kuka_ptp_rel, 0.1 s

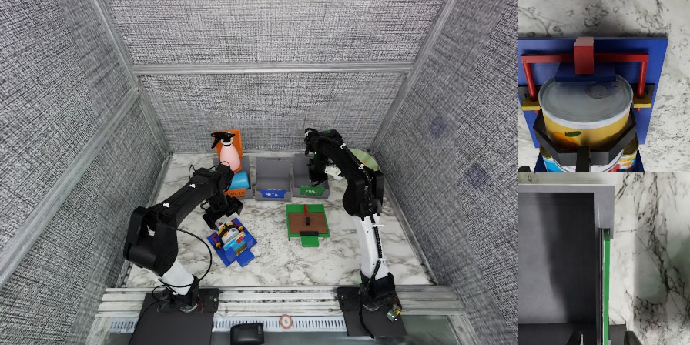R joints 16 135 132 -88 1 111, 433 -181 114, -2 -2 -100, -100 9 1, 25. L joints -20 91 70 -68 10 -59, 249 185 117, -6 -15 -99, 63 -77 8, 93. Camera -156 56 856, 66 1 -75, -1 -100 -2

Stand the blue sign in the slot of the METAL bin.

R: GRIP(25.4)
L: PTP_REL {A1 0.04, A2 -0.05, A3 0.04, A4 0.01, A5 0.04, A6 -0.01}
L: GRIP(93.2)
